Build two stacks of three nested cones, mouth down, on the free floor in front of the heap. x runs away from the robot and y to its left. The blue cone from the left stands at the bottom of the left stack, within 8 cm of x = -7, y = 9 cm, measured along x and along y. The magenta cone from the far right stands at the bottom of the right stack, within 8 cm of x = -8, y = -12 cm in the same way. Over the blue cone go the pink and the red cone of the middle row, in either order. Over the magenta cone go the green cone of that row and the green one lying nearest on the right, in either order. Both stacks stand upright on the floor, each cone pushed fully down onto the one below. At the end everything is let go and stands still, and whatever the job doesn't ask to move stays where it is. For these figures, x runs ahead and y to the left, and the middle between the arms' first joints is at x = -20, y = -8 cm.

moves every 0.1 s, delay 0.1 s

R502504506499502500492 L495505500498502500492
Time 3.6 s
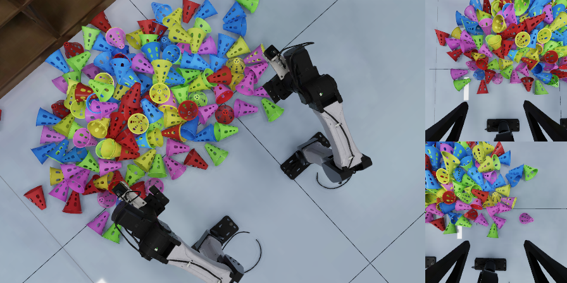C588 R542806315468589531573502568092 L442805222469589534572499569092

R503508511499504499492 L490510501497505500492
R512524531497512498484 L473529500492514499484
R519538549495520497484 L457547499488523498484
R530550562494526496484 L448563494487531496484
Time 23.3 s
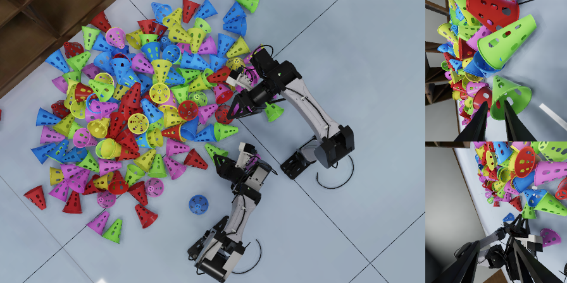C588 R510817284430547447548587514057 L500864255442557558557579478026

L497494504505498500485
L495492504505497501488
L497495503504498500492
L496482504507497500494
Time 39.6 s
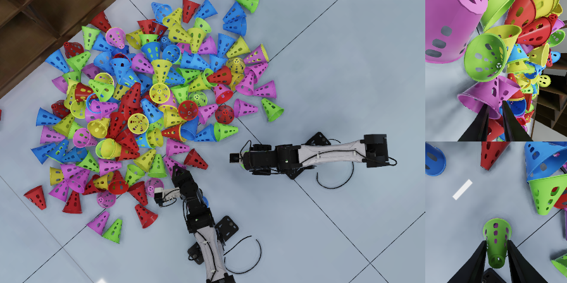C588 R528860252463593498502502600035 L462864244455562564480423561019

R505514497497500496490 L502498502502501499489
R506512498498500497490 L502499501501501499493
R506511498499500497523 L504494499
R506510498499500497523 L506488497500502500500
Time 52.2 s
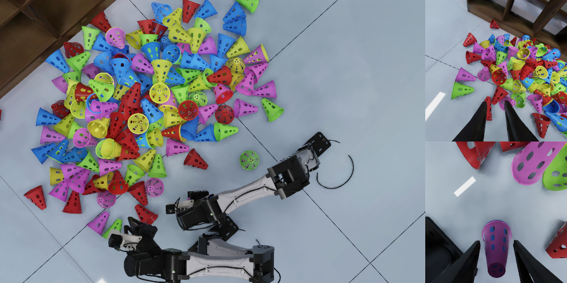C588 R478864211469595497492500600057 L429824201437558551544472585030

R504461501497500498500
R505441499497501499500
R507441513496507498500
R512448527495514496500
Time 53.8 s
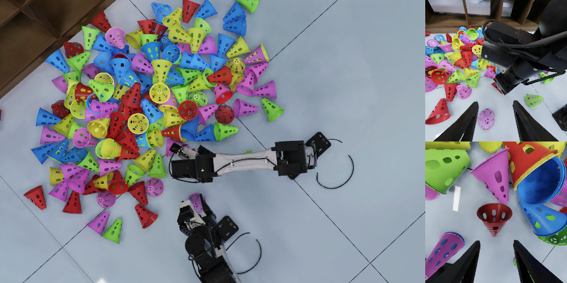C588 R484858249488599509550498587057 L483818221476550583593486535058

R505498498498502500500 L496526497492497501500
R505498498498502499500 L488520501494493501500
R505498498498502499500 L488511501497493502500
R505497498498502499500 L490508501498494502500
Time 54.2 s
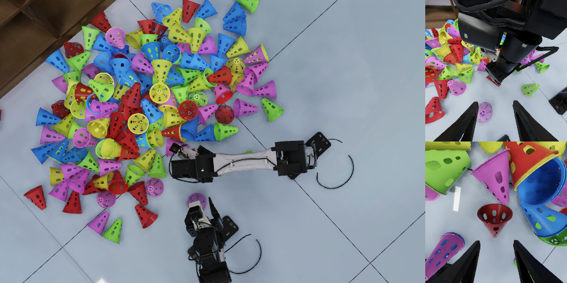C588 R483858249487599509550498587057 L486824219481555581594488531058

R505497498 L492505501499495502500
R505497498498502499500 L492504501499496502500
R505497498498502499500 L492504501499495502500
R505497498498502499500 L492504501499496502500
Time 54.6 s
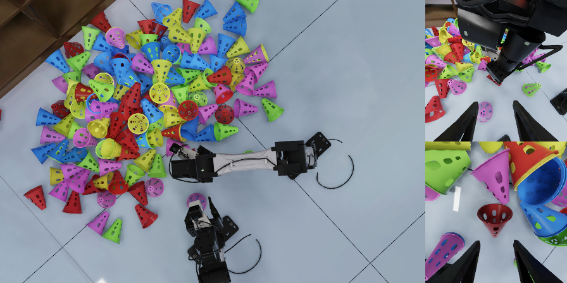C588 R483858249487599509550498587057 L486824219480555581594488531058

R505497498 L492504501500496502500
R504497498 L493504501500496501500
R503497498 L494504502499497501500
R503497499 L495503502
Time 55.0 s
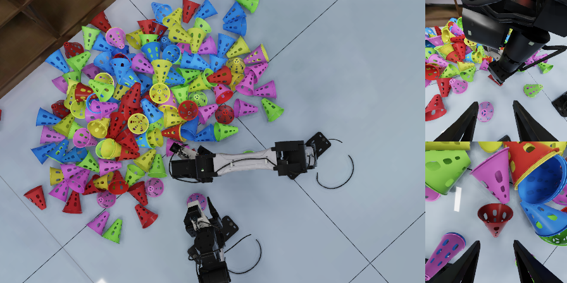C588 R483858249488599508551499586057 L485825219479555580594488533058

R503497500 L495504502
R503497500 L495503502
R503497500 L495503502
R503497500 L495504502
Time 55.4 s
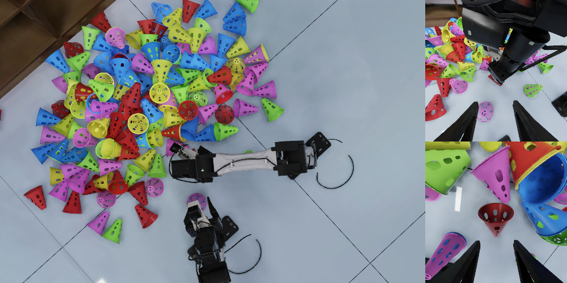C588 R483858249488599508551500586057 L485825219478555580594488533058

R503497500 L495503502
R503497501 L496503502
R503497501 L496503502
R502498500 L497503502
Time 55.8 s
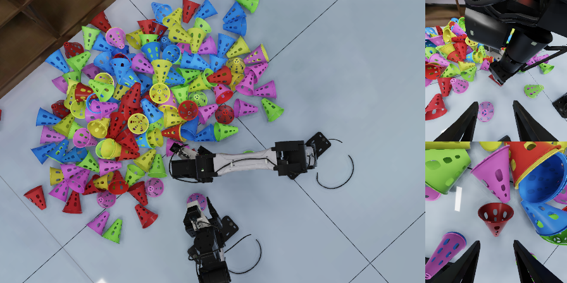C588 R484858249488599508551500586057 L485825219478555580593488534058

R502498500 L497504502
R502499501 L496503502
R502499501 L496503502
R502499500 L496503502
R502499501 L496503502
R502499501 L496503502
R502499500 L496504502
R502499500 L496503502
R502499501 L496503502
R502499501 L496503502
R497503501500500502500 L496503502
R493508502500499503500 L496503502
R491522502500498503500 L497504502
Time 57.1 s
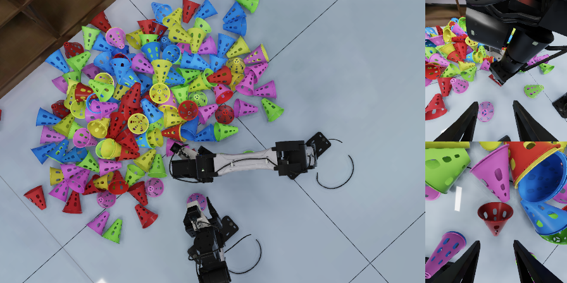C588 R484859249488599508551499586057 L485825219478555580593488534058

R487534503500497504500 L497503502
R487541503500497503500 L497503502
R487544503500497502500 L496504502
R488537502 L496504502
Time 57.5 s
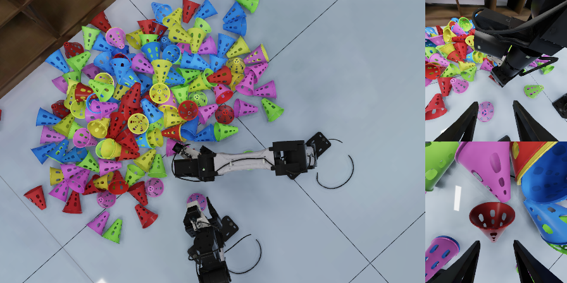C588 R485865249488599508551500586057 L485825219478555580593488534058

R492531502500498499500 L496503502
R493520502500499499492 L497503502
R493514501500499500492 L497503502
R493511501500500500484 L496504502
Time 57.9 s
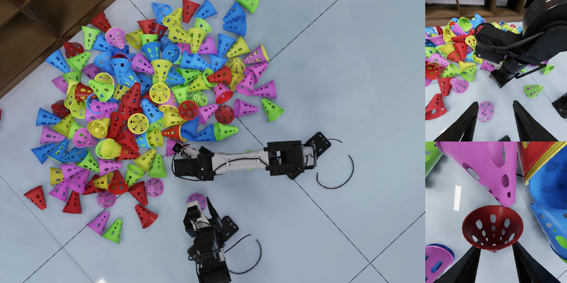C588 R485870249488599507551500586052 L485825219478555580593488534058

R493510500500501500484 L496503502
R498507499501500498484 L496504502
R503505497501498497484 L496503502
R504484483497501499492 L496504502
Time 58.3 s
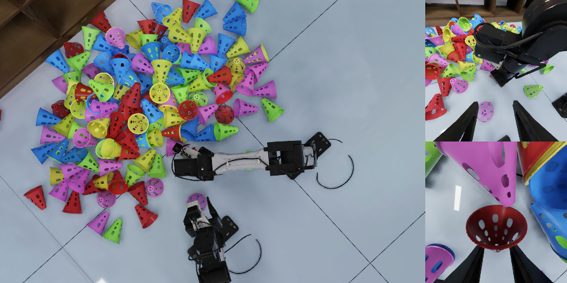C588 R485870249488599507551500586043 L485825219478555580593488534058

R505462471493504501492 L496504502
R505453464479516498492 L496503502
R503450463466527497490 L495503502
R502459466454537491490 L494503502500498502500
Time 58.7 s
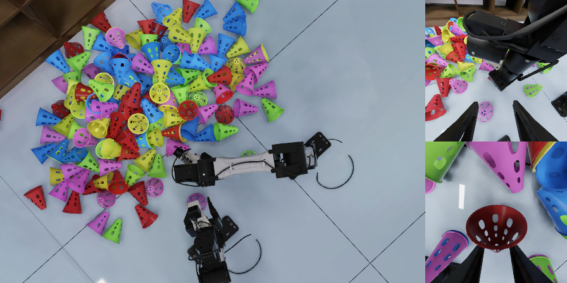C588 R485862242489599498557508582043 L485825219479555580594488533058

R503469467446541484490 L495503502
R497464466440541479490 L496504502
R490454463436539478490 L497504502
R486446469438534478490 L497503502
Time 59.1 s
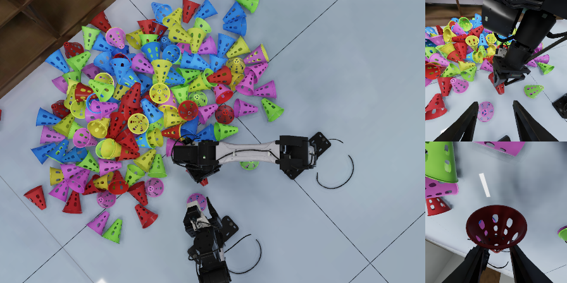C588 R486851236490589455586531541043 L485825219478556580593488534058

R486445476440529477490 L497503502
R489459482454519482490 L497503502
R491473487467511486490 L497503502
R493488489481504493490 L497503502
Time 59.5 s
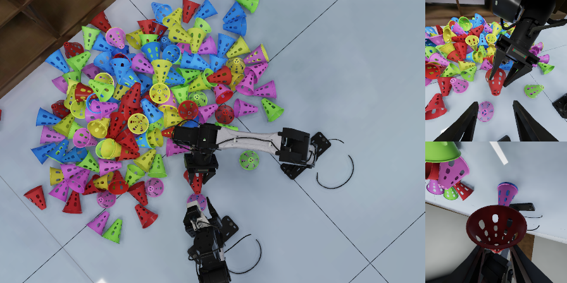C588 R483837231483559421596527500043 L485825219478556580593488535058

R493499491489501498490 L497503502
R493503495493500499490 L497503502
R493505496494500500490 L497501502
R494505496495499500490 L497499502
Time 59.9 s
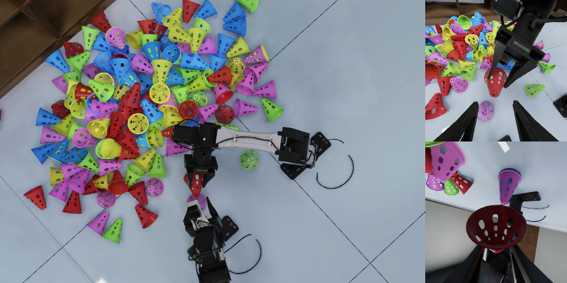C588 R482834229483553417597523495042 L485826219478556580593489534058

R494506497495499500490 L497497502
R494506497495499500490 L498497502
R494506497496499500490 L498497502
R494507497496499500490 L499497503
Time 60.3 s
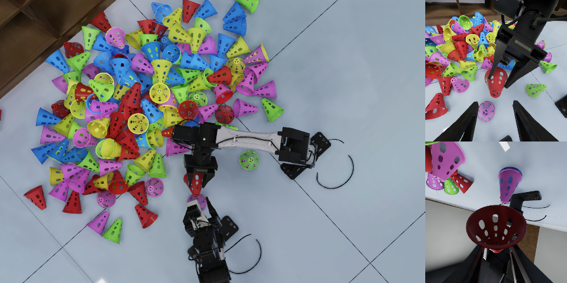C588 R482834229483552417597523495042 L484826219477556579593489535058

R494507497496499500490 L498497502
R494507497496499500490 L499497502
R494507497496499500490 L498498502
R494507497496499500490 L499498502
R495507498496499500490 L498498502
R496505499 L499497502
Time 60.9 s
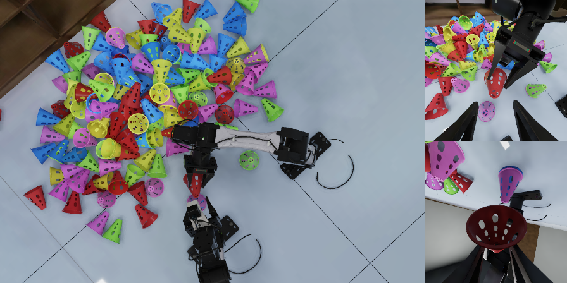C588 R482834229483551416597523494042 L484826219477556579593489535058

R498502499 L498497502
L499497502
L499497502
L499497502
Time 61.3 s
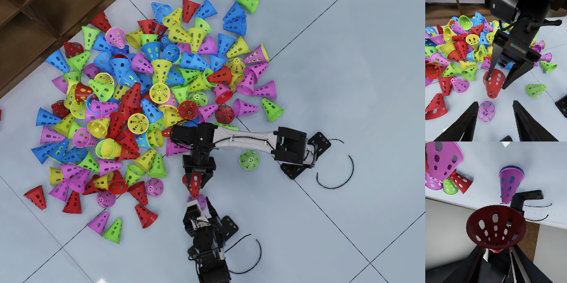C588 R481835229484549415597522494042 L484826219477556579593490535058

L499497502
R500501500500500500490 L498495509505502502500
L497493515508504504500
L491505525507502503500
L487515532504501501500
L489518528501499499500
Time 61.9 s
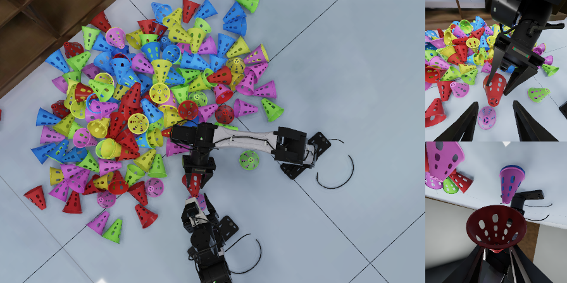C588 R481835229483549414597523494042 L482828223476553581593490534058

L491515522499497498500
L495506512500498499500
L497502505
L496501501500498500492
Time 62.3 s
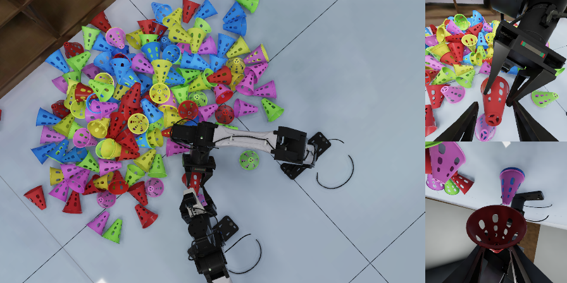C588 R481835229483550415597523494042 L481833228477554581594489533058

L497501500500499500492
L497501500500499500484
L497501500500499500484
L499501501500499500484
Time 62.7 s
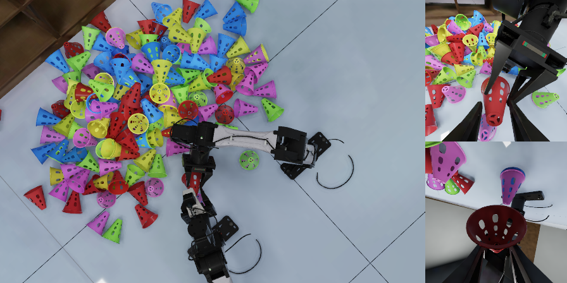C588 R481835229483549415597523494042 L480833227476554581593489534041

L500501501500500500484
R501501499500500499527 L499501501500500500484
R501500499500500499527 L499501501500499500492
R501500500500500499517 L500500501500500500492
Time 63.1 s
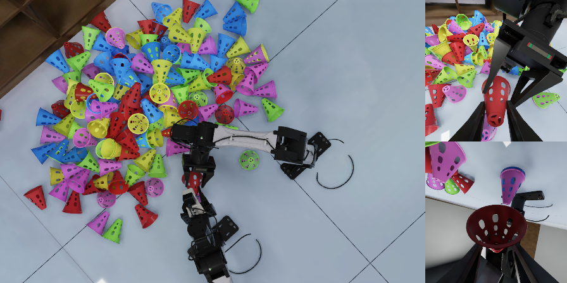C588 R481835229483549415597523494059 L480834227476554580593489535035

L499500501500500500492
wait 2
R503497508
R504493515501500500500
R518482540508502505500 L500497498497500499490
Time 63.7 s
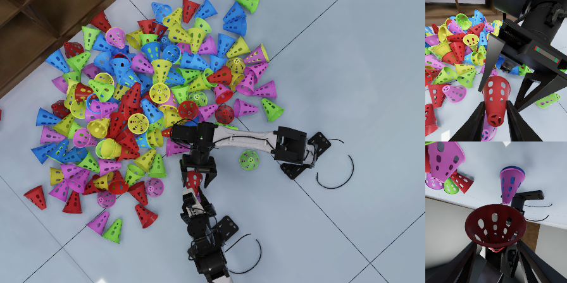C588 R481835229484549414597522494068 L480834227476554580593489535035

R530471565514504511500 L500493494493499499490
R550473577526506517492 L500486478475498496490
R568474574537506523492 L500478462459497493490
R582487560545504522484 L501489451448498490490
